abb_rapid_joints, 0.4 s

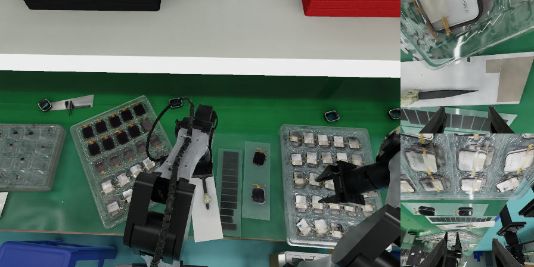R joints -36 99 77 -87 -23 49, 230 -242 127, -1 50 -87, -100 0 1, 53. L joints -12 105 70 -56 5 -106, 308 72 41, -4 -8 -100, 100 6 -4, 49. Camera 41 58 836, 44 3 -90, 3 -100 -2
T_ROB_R: MoveAbsJ [-36.5,99.2,76.9,-87.0,-23.4,49.5], vmax, fine, tool0;
T_ROB_R: g_MoveTo 53.3;
T_ROB_L: MoveAbsJ [-12.3,105.2,69.8,-55.8,5.2,-106.0], vmax, fine, tool0;
T_ROB_L: g_MoveTo 49.0;

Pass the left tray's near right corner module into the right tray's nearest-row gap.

T_ROB_R: g_MoveTo 53.6;
T_ROB_L: MoveAbsJ [5.8,95.7,60.2,-52.4,13.0,-100.0], vmax, fine, tool0;
T_ROB_L: g_MoveTo 48.1;
